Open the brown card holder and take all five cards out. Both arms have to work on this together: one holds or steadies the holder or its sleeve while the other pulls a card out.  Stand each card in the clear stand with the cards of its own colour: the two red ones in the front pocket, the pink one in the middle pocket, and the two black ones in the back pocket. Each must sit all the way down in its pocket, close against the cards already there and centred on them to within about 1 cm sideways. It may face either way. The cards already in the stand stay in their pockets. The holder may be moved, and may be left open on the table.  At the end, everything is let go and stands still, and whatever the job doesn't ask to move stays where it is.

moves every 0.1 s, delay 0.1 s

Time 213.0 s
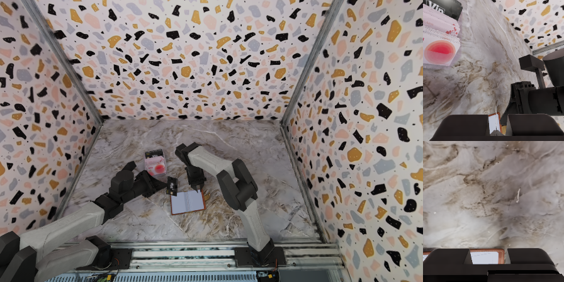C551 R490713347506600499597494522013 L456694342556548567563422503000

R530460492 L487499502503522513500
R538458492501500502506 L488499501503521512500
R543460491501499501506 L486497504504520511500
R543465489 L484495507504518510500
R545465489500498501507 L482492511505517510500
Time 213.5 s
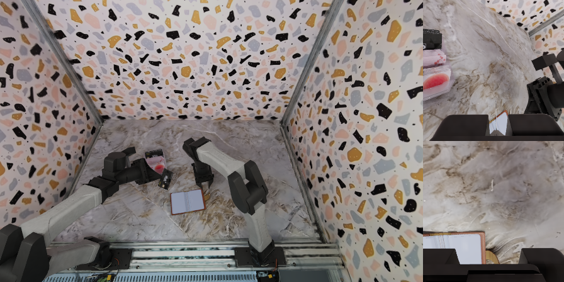C551 R500704346506600499598494520026 L449689348564552557572433481000

R546465488500497501507 L483492510505518510500
R543467488 L484494509504517510500
R544466487500497501506 L483495509504517510500
R545466485500497501506 L483495509504518511500
R542469485500497501500 L484497508504516510500
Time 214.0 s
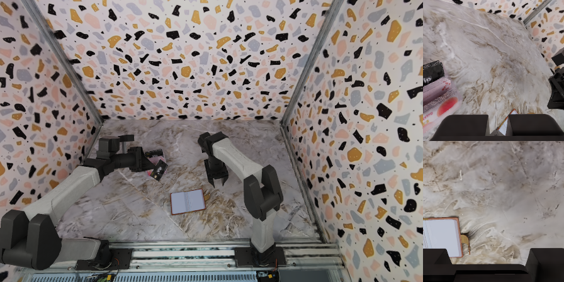C551 R514695345506600499598494519038 L441683356567555549574444462000

R531476486500497501500 L483497512505518511500
R519483487500496501500 L482497514506519512500
R511488487499496501500 L481497520506521513500
R509490488499497501500 L480498520507522514500
R508489489 L482502520507523514500
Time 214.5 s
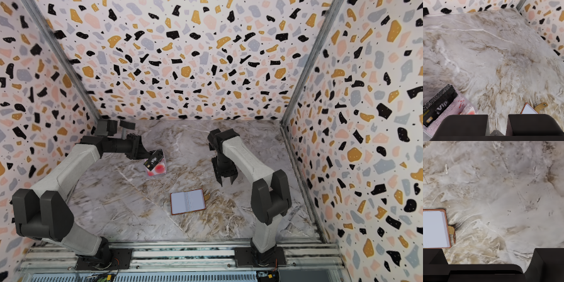C551 R521690344506600499598494520040 L434679367569561540570459442000

R507490490 L484506520506523515500
R507490490 L487510521506523515500
R507490490 L488512522506522515500
R507490491 L489515522506522516500
R507490490 L490517523506521517500
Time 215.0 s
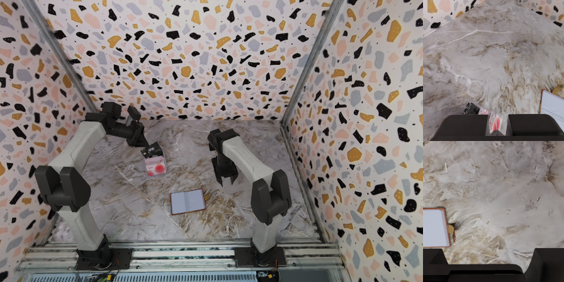C551 R521690344506600499598494521040 L429677381568567529556478420000

R507490490 L489519524506521518500
R507490490 L490520521505520517500
R507490491 L494519511503516514500
R507490491 L496522502499512511500
R506490492 L496523497496509509500
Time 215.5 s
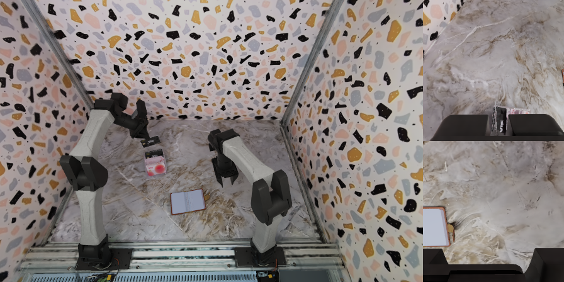C551 R522690343507600498597494521040 L425680394564574523538495408000

R505491493 L497523498495506507500
R505491493 L498524497494503505500
R505491493 L498523495493502504500
R505491493 L499521496494501503500
R505491494 L499522497494501503500
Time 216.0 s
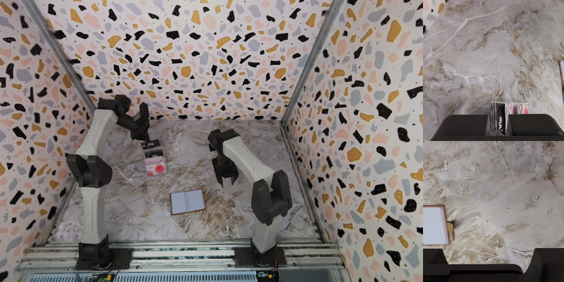C551 R522690343507600498597494522040 L425684393563576516533493406000

R505492493 L500522497494501502500
R504493495 L500523496494501502500
R503495496 L500522497494501502500
R502496496 L500520497495500502500
R502496496 L500518498495500502500
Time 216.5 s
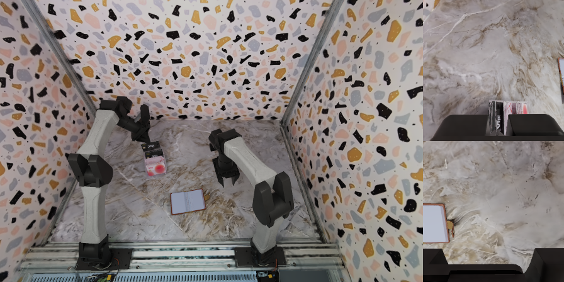C551 R522689342506600499597494522040 L425686393562577514533491406000

R503496496 L500516498496500502500
R503496497 L500514499497500502500
R503496496 L500514499497500502500
R503496496 L500514499497500502500
R502496497 L500514499497500502500
R502496497 L500514499497500502500
R502496496 L500512500
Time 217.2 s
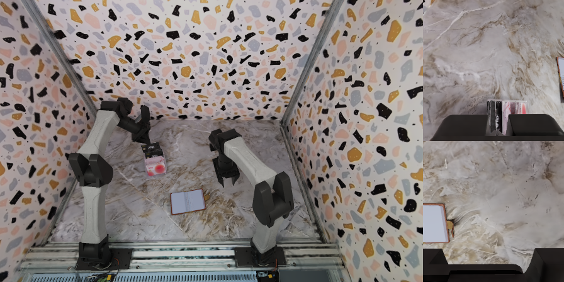C551 R522689342506600499597494522040 L425688392562577512533488406000

R503496496 L500508502
R502496496 L500505503
R502496497 L500503504
R502496496 L500503504
R503496497 L500503504
R503496497 L500503504
R502496497 L500503504
R502496496 L499503504
R502496496 L499503504
R502496496 L499503503
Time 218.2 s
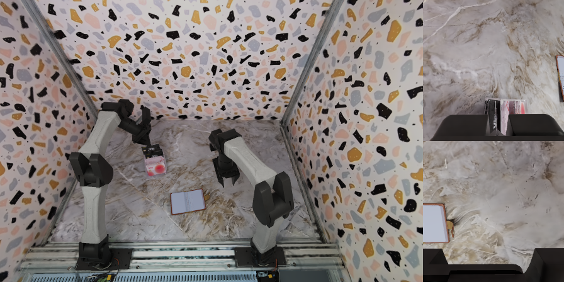C551 R522689342506600499597494522040 L425690391562578510532487406000

R502496496 L500503503
R502496496 L500503503
R502496497 L500503502
R502497498 L500502502
L500503502
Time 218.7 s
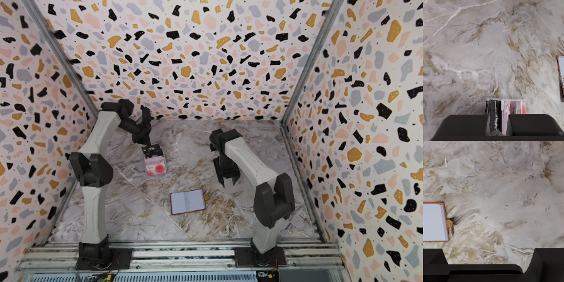C551 R523688342506600499597494522040 L425690392562578511532487406000

L500503502
L500503502
L500502502
L500507501498500500500
L501512499497500500500
L501515498496500499500
L501517497495500499500
L502516497496500498500
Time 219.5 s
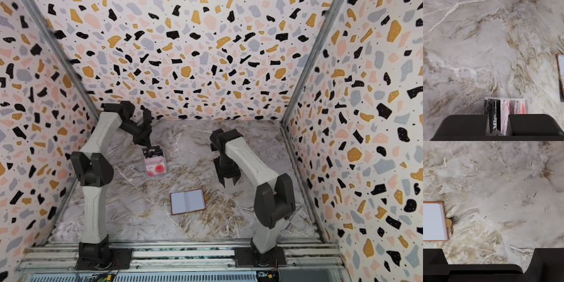C551 R523688342506600499597494522040 L425693391562578508532484407000

L503516498496500498500
L503515497496500498500
L503511499498500497500
L504510499498500497500
L504509499498500497500
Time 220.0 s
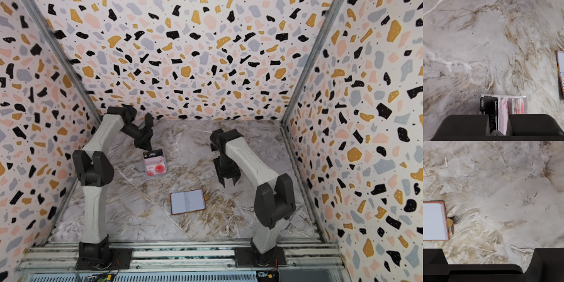C551 R523688342506600499597495522040 L425698389561579504533479408000

L504507500498500496500
L505508500498500496500
L504508500498500496500
L504506500498500497500
L503504501499500497500
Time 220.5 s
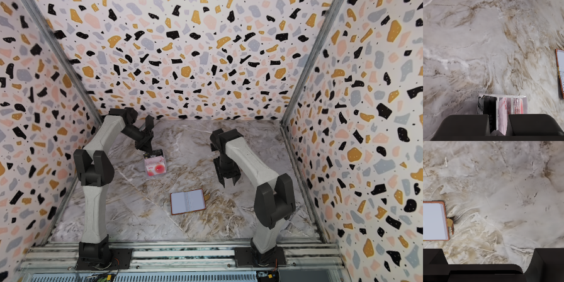C551 R523688342506600499597495522040 L425701388562578502532476408000

L503503501499500497500
L503501501500500497500
L503501501500500497500
L503501501500500497500
L503501501500500497500
L503501501500500497500
L503501501
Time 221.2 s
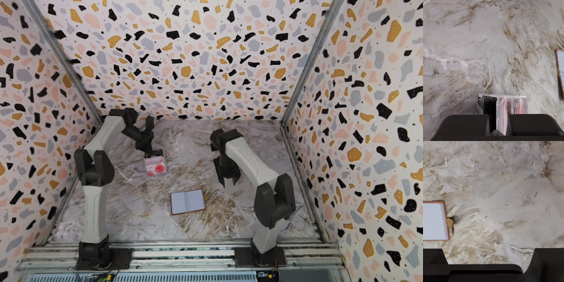C551 R523688342506600499597495522040 L425701388562578501532476408000

hold
hold
hold
hold
hold
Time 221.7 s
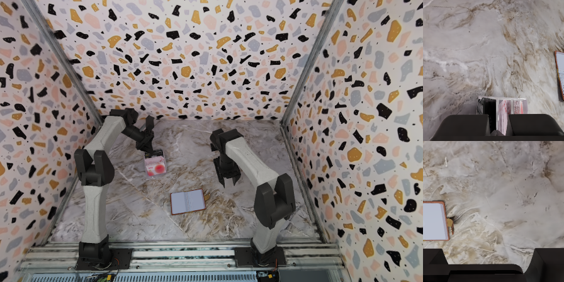C551 R523688342506600499597495522040 L426701388564577501532475408000

hold
L499501500499500500514
L499502500499500500508
L499501500500500500507
L499498500500500500495
L499490500501500500507
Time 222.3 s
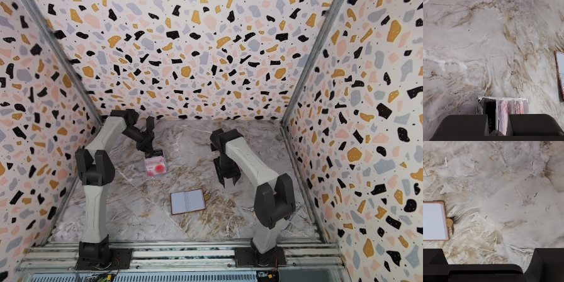C551 R523688342506600499597495522040 L426703388564577500532474409004

L499484500
L499475500504500501500
L499467500506500502500
L498461497508500503500
L498452497511500504500
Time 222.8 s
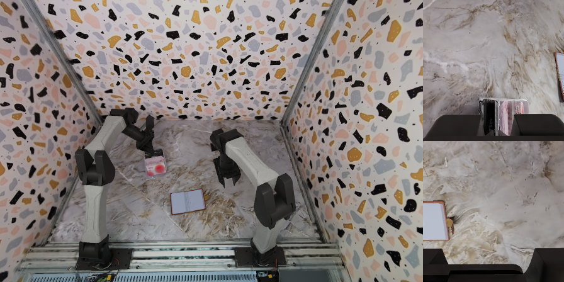C551 R523688342506600499597495522040 L426701389564577501531475408006

L490448488511500504512
L483446480511500504512
L477452474509500504518
L475463476508500504509
L474473480506499505507
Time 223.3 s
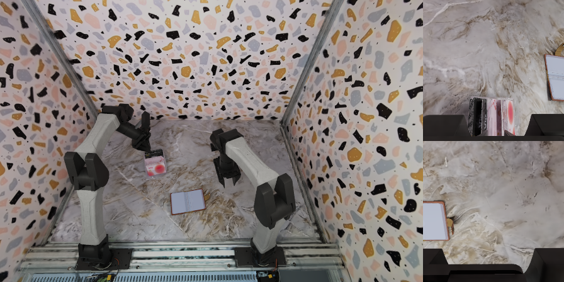C551 R523688342506600499597495522040 L425690384564576506530482406026

L479480486505499504500
L482480488505499504511
L484478488506500505511
L484477488506500504507
L484475489506499504500
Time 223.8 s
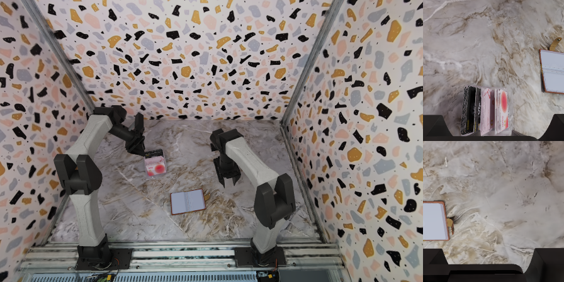C551 R523688342506600499597495522040 L421688380564576507531483406042

L484476489506499504500
L484478487505499504500
L485479487504500504500
L486479488504500504500
L488481490504499504500
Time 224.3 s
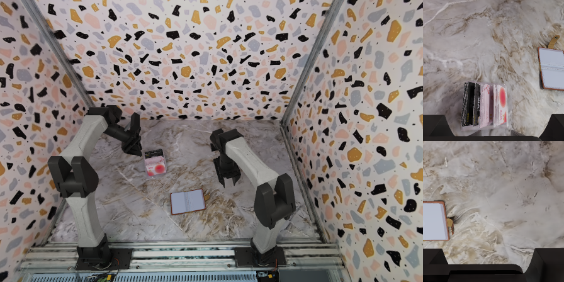C551 R523688342506600499597495522040 L418686378564576509531485406040

L490481490503499504500
L491481490503499504500
L491481492504499504500
L491481492504499504500
L491481492504499504500
L491482492503499504500
L491482492503499504500
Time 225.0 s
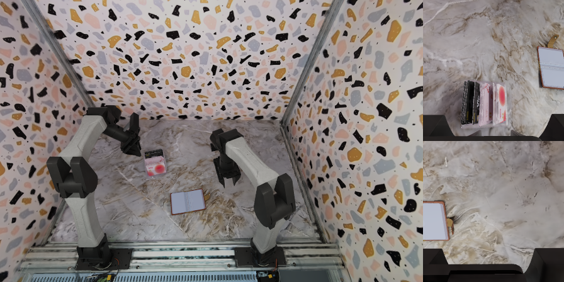C551 R523688342506600499597495522040 L417686378564576509531485406040

L492484492503499504500
L492487493502499504500
L493488494502499503500
L493489494502499503500
L493489494501499503500
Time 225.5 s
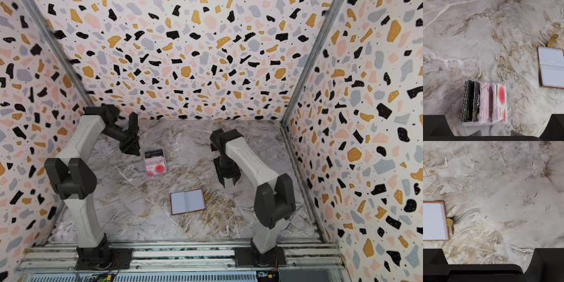C551 R523688342506600499597495522040 L417684377563577510531487406040

L493489494502499503500
L493489494502499503500
L493489494502499503500
L493489495502499503500
L493489495502499503500
L494490495
L495492496
L496494496
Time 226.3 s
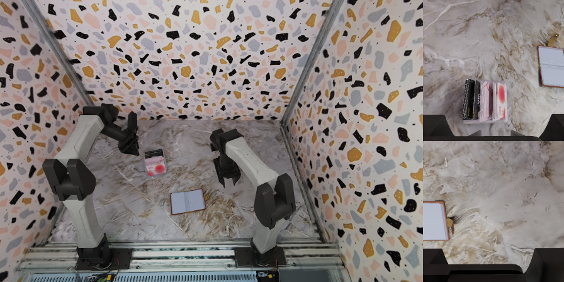C551 R523688342506600499597495522040 L416683377562577511531488406040

L496494496
L496494496
L496494496
L496494496
L497494496
L498495497
L499497499
hold
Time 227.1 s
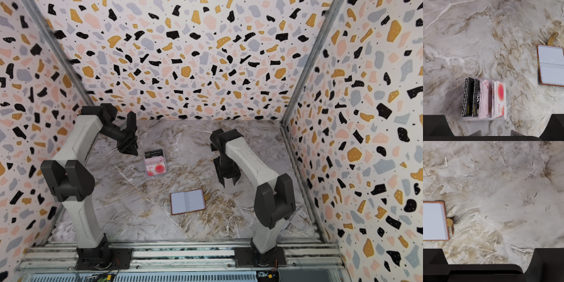C551 R523688342506600499597495522040 L415682376561578512532489406040

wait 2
L505507504499500500491
L510514509499500500491
L515520513498500500488
L518527517498500499495
L523534520497500499485
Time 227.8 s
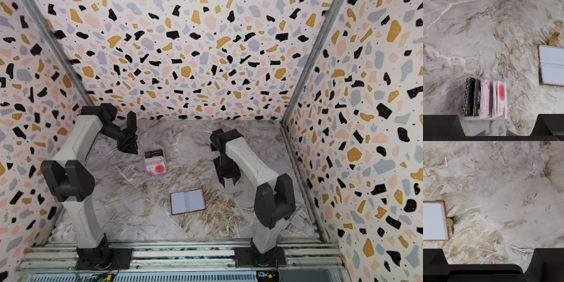C551 R523688342506600499597495522040 L416682376561578513532490406022

L525540521495500499500
L524542522495499499489
L523541521495499499500
L519537519497499499492
L517536516497499499500
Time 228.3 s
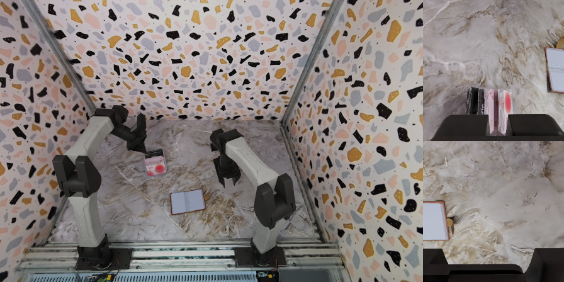C551 R523688342506600499597495522040 L423691382561578510532487406000

L514535513
L512536511
L511536510
L510535511
L510531510
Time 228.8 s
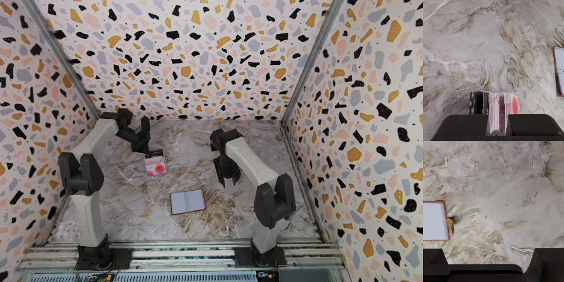C551 R523688342506600499597495522040 L424697384561578510532487406000

L509527510
L509524510
L508522511
L507519514
L506514516
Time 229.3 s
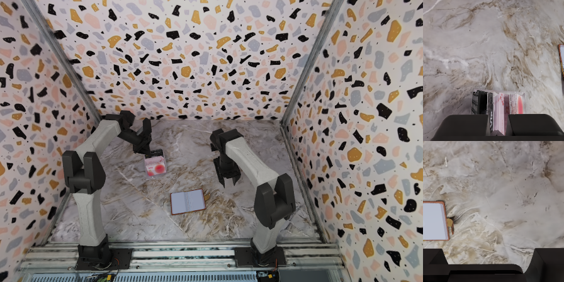C551 R523688342506600499597495522040 L424702386561578509532486407000

L505511516
L505511510
L505512506
L505514503496500500500
L505514503496500500500
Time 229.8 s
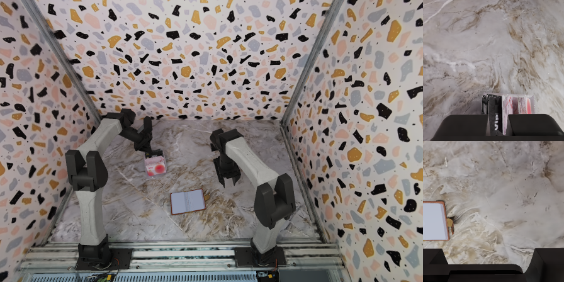C551 R523688342506600499597495522040 L424701389562578511532488406000

L505513503497500500500
L505513503
L505513503
L505513503
L505513503
L505513503
L505512503
L504508503
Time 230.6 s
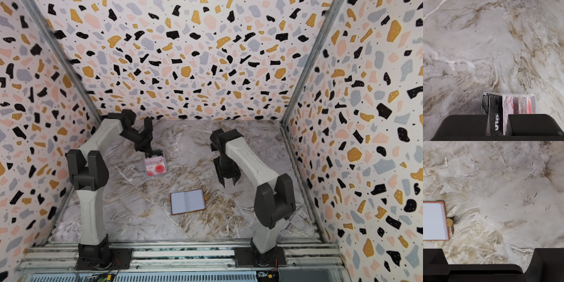C551 R523688342506600499597495522040 L424704389561578509532485407000

L504502502
L504498503
L504498503
L504498503
L504499502
L504499502
